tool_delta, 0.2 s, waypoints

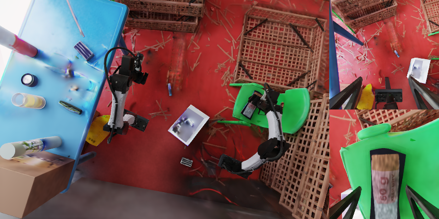R 640 1248 139, 10 96 27, 84 6 -54, 92. L -147 980 276, 21 88 42, 90 -1 -43, 92. Camera 1558, 0 100 7, 100 0 0

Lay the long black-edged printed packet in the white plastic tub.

R485506517501496502500
